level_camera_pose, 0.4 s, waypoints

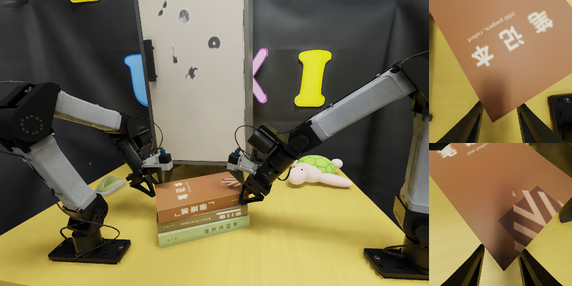R 77 319 550, -56 79 26, 40 -2 91, 54. L -212 312 606, 48 88 -9, -22 2 -97, 53. Camera 414, -1 26 97, 100 5 0
R519580387444579526540498591054 L447578402548588491478502403053

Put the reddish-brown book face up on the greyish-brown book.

R519580385443579524539501592058 L447579403549586489477501403057
